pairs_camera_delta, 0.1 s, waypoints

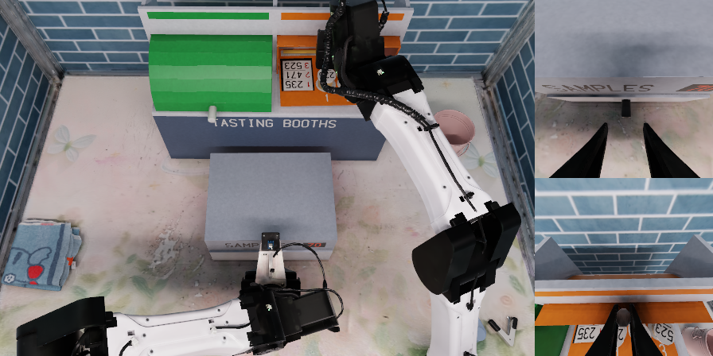R 135 -263 761, 2 -57 82, 100 1 -2, 15. L 7 182 792, 1 -25 97, 100 0 -1, 46. Camera 867, -1 -45 -89

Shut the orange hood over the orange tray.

R: position x=-1 y=+4 z=-7 rotation rx=+2.4 ry=-0.5 rz=+0.3 grip=-3 | L: position x=+0 y=-1 z=+0 rotation rx=+0.0 ry=-0.2 rz=+0.2 grip=-1
